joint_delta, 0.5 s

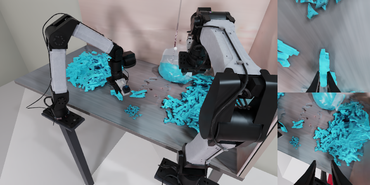R joints 25 71 82 -72 0 0, 257 -190 269, 44 21 -87, 42 -91 0, 34. L joints -28 103 64 -52 0 91, 270 167 34, -1 1 -100, -88 48 1, 16. Camera -314 -297 602, 68 39 -62, 50 -87 0

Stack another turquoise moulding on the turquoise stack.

R500500500500500500501 L500502500500498500528
